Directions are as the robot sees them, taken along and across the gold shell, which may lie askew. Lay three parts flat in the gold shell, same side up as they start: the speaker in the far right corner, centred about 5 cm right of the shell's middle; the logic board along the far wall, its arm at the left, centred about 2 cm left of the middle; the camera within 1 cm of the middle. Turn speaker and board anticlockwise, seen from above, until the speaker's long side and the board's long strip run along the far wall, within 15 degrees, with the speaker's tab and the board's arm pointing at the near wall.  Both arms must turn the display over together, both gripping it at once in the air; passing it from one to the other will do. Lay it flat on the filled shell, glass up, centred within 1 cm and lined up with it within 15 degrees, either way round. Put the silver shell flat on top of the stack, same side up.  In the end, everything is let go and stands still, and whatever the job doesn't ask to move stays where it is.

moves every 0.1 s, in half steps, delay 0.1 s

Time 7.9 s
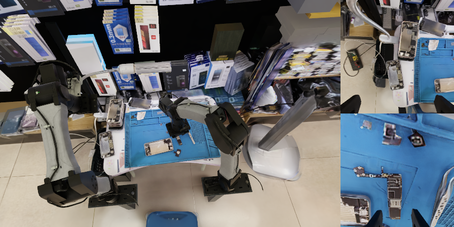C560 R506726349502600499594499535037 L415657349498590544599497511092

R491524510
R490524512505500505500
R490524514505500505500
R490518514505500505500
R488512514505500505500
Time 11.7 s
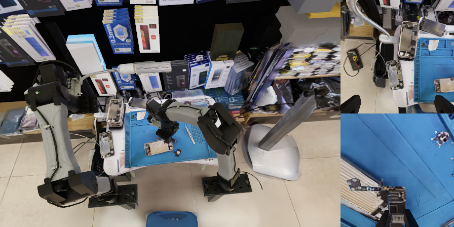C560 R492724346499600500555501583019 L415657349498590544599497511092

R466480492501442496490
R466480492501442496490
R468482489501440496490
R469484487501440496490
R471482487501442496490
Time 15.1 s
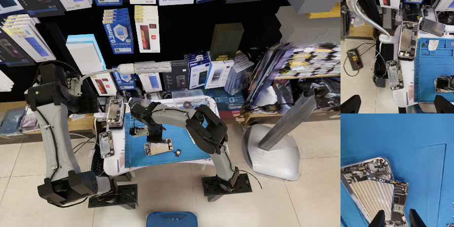C560 R477722344497600501506499600039 L415658349498590544599497511092

R505514505499518492500
R508522501498510490500
R508522501498504490500
R507520503499502492500
R505518505499502494500
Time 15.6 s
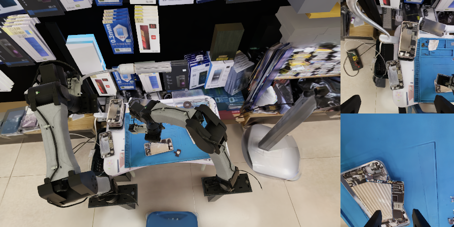C560 R477722344498600500513500599039 L415658349498590544599497511092

R505516503
R504510501
R502504502
hold
hold
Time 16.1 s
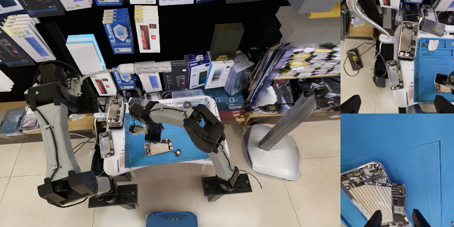C560 R477724344500600499513501599039 L415658349498590544599497511092

R503508504
R503512506
R503514506
R503518506
R503522506
R503526508
R503526508
R503522506
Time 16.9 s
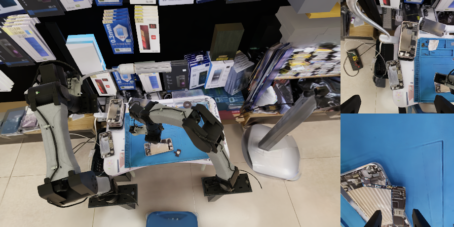C560 R477726344501600498513502599039 L415658349498590544599497511092

R503518506
R503516508
R503514508
R503514506
R503512506
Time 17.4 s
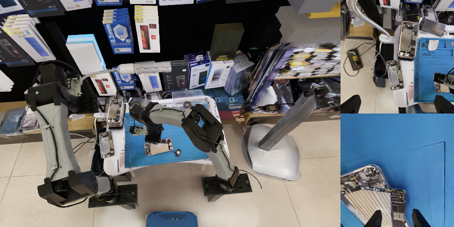C560 R477727344501600499513501599039 L415658349498590544599497511092

R501508504
R501504504
hold
hold
hold
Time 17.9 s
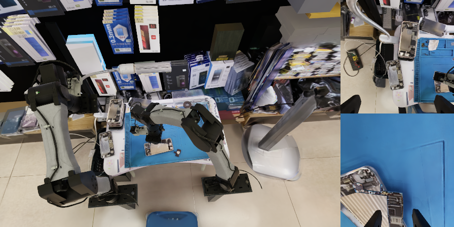C560 R478728345500600499514501599039 L415658349498590544599497511092

hold
hold
R501504496
R499510496
R499508496
R498506498
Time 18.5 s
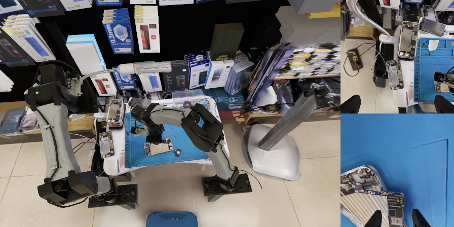C560 R478729345500600499513501599039 L415658349498590544599497511092

R496502499
R496500499
hold
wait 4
R498500498500500500472
R498500500500500500472
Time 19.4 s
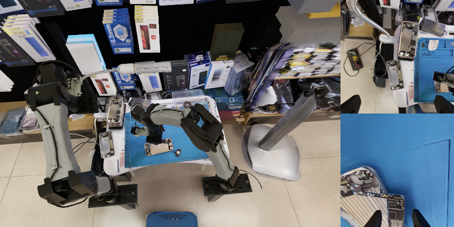C560 R478730345500600499513501599033 L415658349498590544599497511092

R498498500500500500485
R498498500500500500493
R498498500502500500493
R498498500502500500493
R498484500
R498470502
R495466497500488500490
R492462489500476500490
R491468481500466498490
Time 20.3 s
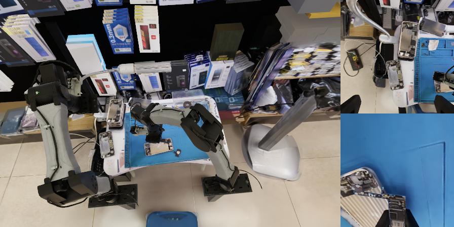C560 R477728345500600500512500599020 L415658349498590544599497511092

R492472475500462498490
R490474475500460498490
R490474479500460498490
R491474481500460500490
R493474483498466500490
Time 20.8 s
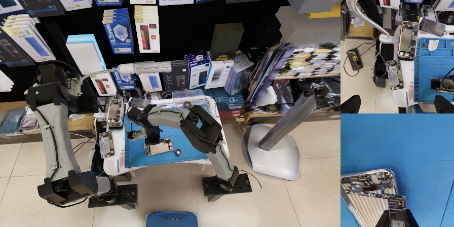C560 R475727343500600500492500600020 L415658349498590544599497511092

R497478484498476498490
R500478488498486498490
R500478490498490500490
R500480490498492500490
R500480490498494500490
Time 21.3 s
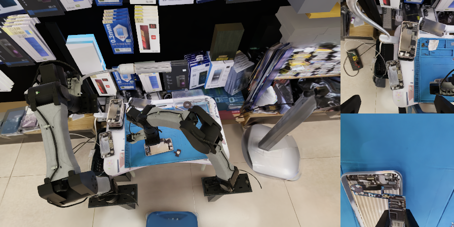C560 R475727342501600500482500598020 L415658349498590544599497511092

R499480492
R499482494
R499486496
R500488498
R498488500
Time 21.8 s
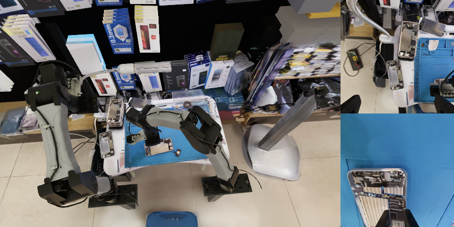C560 R475726341502600499479501598020 L415658349498590544599497511092

R498490500
R498494500
hold
hold
hold
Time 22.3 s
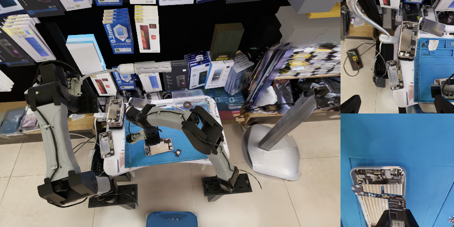C560 R475724341501600500479500598020 L415658349498590544599497511092

hold
R498506498
R495510495
R495516495
R495522495
R498528498
R498532500
R498536500
R500534500
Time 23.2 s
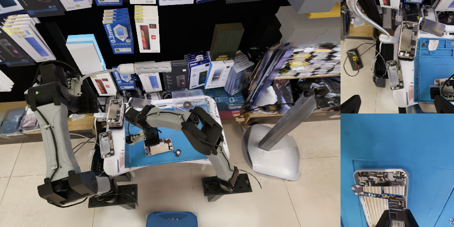C560 R474724340501600500478500598020 L415658349498590544599497511092

R500532500
R500530500
R500530500
R500530500
R500526500
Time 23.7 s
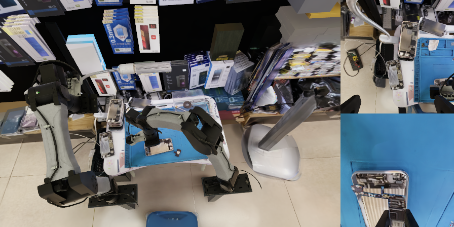C560 R474726340500600500478500598020 L415658349498590544599497511092

R498520500
R500518500
R502512498
R504506497
hold
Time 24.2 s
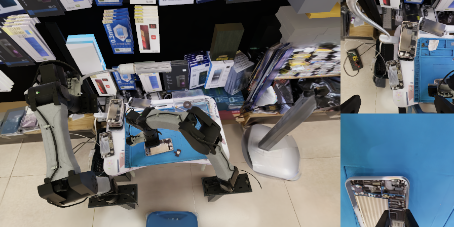C560 R474729340500600500479500598020 L415658349498590544599497511092

hold
hold
R500500500500498498514
R500500500500498498511
R500500500500498498508
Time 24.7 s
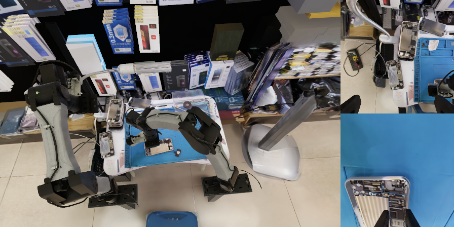C560 R474729340501600500479500598031 L415658349498590544599497511092

hold
R500496500
R500496500
R502474500
R504452499
R510448498500512500500
R518450497502526502500
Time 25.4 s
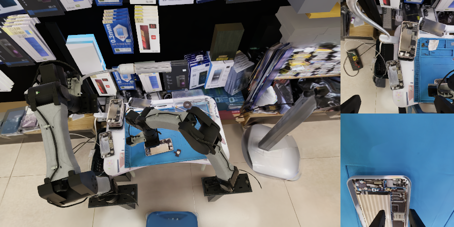C560 R474728340502600499479501598031 L415658349498590544599497511092

R525458494502540502500
R528458495503550504500
R535466494502556502500
R539476493500558500500
R541480493500560500500
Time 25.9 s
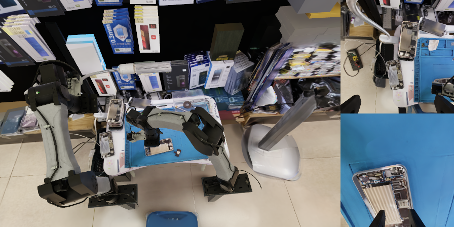C560 R477725338502600499504501600031 L415658349498590544599497511092

R540480495502562502500
R538478498503562504500
R535476504505564505500
R532478507505564507500
R530480507507564507500
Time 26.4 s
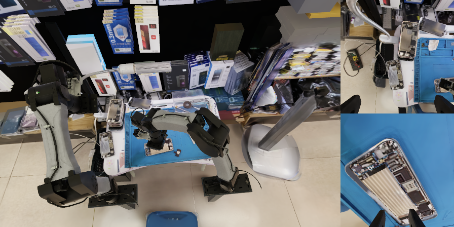C560 R483725335505600498533501594031 L415658349498590544599497511092

R526482508508564509500
R524482510508564509500
R522482512508564511500
R522482512508564511500
R522482510508564509500
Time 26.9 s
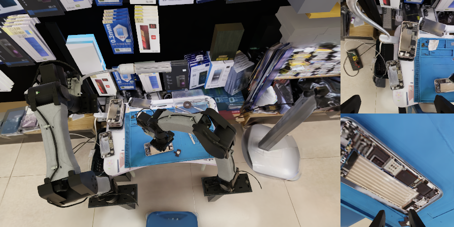C560 R489725334505600497564499577031 L415658349498590544599497511092

R522484508508564509500
R524484508508564509500
R526486508508564509500
R524484508508566509500
R522486508508566511500
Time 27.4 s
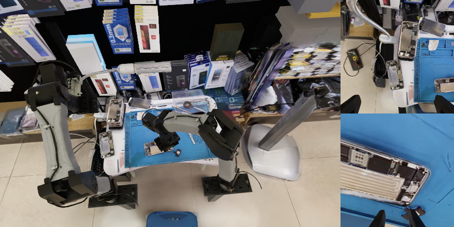C560 R495725333505600497586497551031 L415658349498590544599497511092

R522486508508564509500
R524486508508564509500
R524486508508564509500
R525488506508564509500
R525488504508564509500
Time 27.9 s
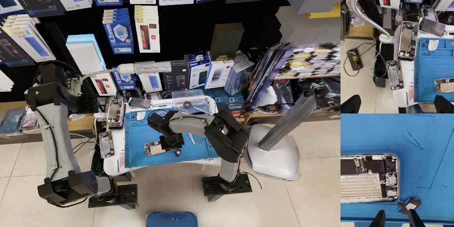C560 R500725332505600497598496518031 L415658349498590544599497511092

R521490506508560509500
R515488508508548509500
R514490508506544509500
R514490508506542509500
R517490507506544509500
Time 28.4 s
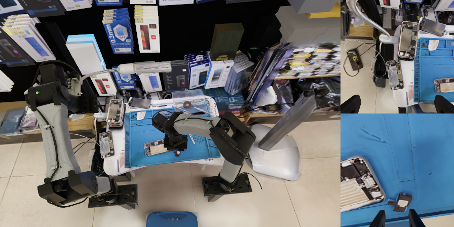C560 R504725331504600498599496490031 L415658349498590544599497511092

R515488506505542507500
R513488506505538507500
R509488507505528507500
R507490507505520507500
R505490507505512507500
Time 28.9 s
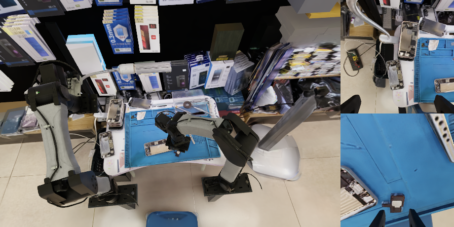C560 R506725331504600498596496471031 L415658349498590544599497511092

R503490508505510507500
R503490508505508507500
R503488508505508507500
R501490508503506508500
R499494504503504504500
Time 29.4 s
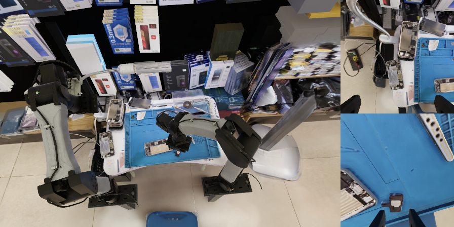C560 R506724332501600500595499468031 L415658349498590544599497511092

hold
hold
hold
R502512498
R502522500
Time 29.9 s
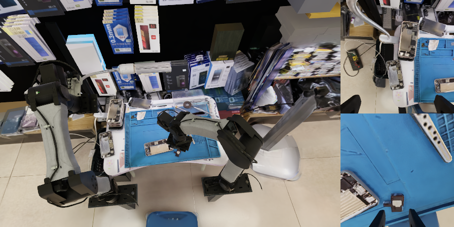C560 R506724332501600501594500466031 L415658349498590544599497511092

R502526500
R498524502
R498524502
R498524502
R500528502
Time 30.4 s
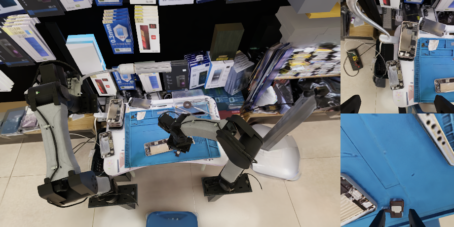C560 R507727332499600502594501466031 L415658349498590544599497511092

R502530502
R502530500
R502522500
R502516500
R502514500
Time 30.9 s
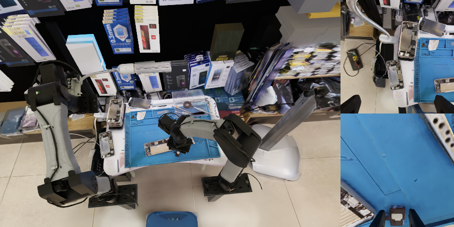C560 R506730332499600502594502466031 L415658349498590544599497511092

R504514499
R504514499
R504512497
R504506499
hold
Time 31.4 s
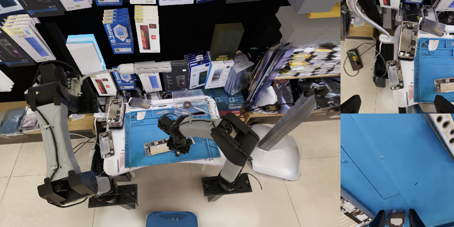C560 R507731332500600501594500466031 L415658349498590544599497511092

hold
R502504500
R502506500
R502506500500500500482
R502506500500500500482
R498504500500500500490
R498504500500500502493
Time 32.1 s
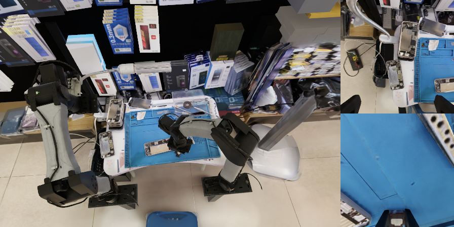C560 R507731332501600500594499466020 L415658349498590544599497511092

R498504500500500502493
R498504500500500502493
R498504500
R498504502
R498504502
R498504502
R498504502
R498504502
R498504502
R498504502
R498504502
R498504502
R498504502
R498504502
R498504502
R498490502
R498474502
R494450503500484500490
R489428506502470502490
R485428509502458502490
R489440504500450502490
R494456499500444498490
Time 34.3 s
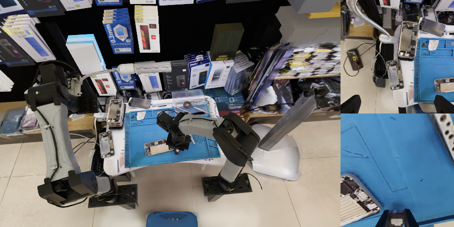C560 R505727334500600501597500478020 L415658349498590544599497511092

R493462497500442498490
R488466500500440498490
R486470502500440500490
R484476503500440498490
R484480503497440496504
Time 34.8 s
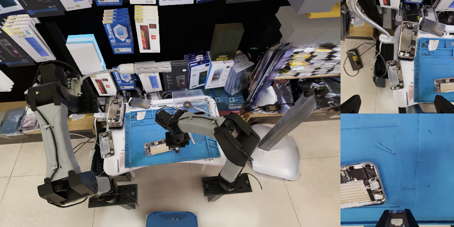C560 R504724335499600501600501510020 L415658349498590544599497511092

R482482503497440496490
R480480503500438498493
R480480501500438498494
R478480502500438498493
R478480502500438498490
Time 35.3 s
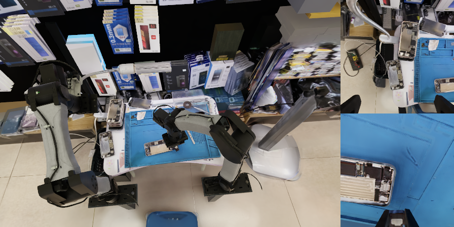C560 R501725337500600501591500542020 L415658349498590544599497511092

R478480502500438498490
R478480502500438498504
R478480502500436498500
R478482500500436498490
R478480500500436498490
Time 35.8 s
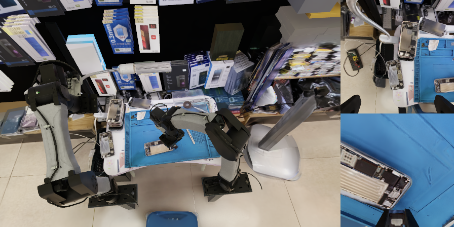C560 R497725339499600501568500573020 L415658349498590544599497511092

R478480500500438498490
R478480502500438498490
R478480500500438498490
R478482500500438498490
R476482500500436498504
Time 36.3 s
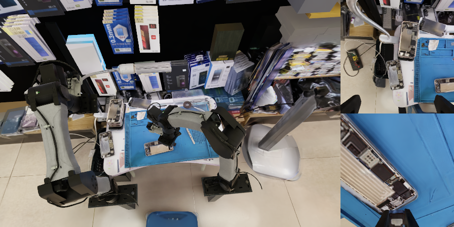C560 R494725341499600500542500591020 L415658349498590544599497511092

R476482500499436496490
R476480500500438498493
R478480500500438498493
R480480499500438498493
R478482500499438496490
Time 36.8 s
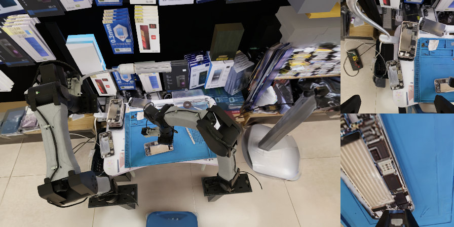C560 R491726343499600501505500600020 L415658349498590544599497511092

R483482495499452496490
R486482492499460496504
R488480492499466496500
R491480493500474498490
R491480493500482498490
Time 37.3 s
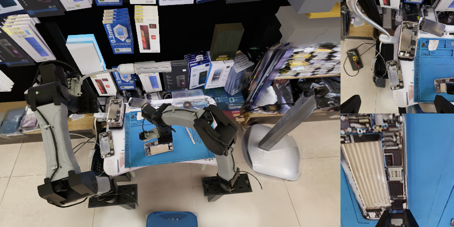C560 R489726343500600500484500599020 L415658349498590544599497511092

R493480493500490498504
R493480493500492498500
R495480493500494498490
R495480493
R495482493500496498504
